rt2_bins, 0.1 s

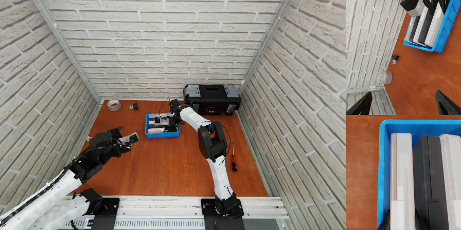R 412 -7 70, -3 56 -83, 100 9 3, 26. L 294 187 208, 86 -20 -46, -51 -36 -78, 87. Camera -48 -57 800, 63 0 -78, 0 -100 1

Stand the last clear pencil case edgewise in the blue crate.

0 128 128 128 128 128 128 255 128 128 128 128 128 128 18
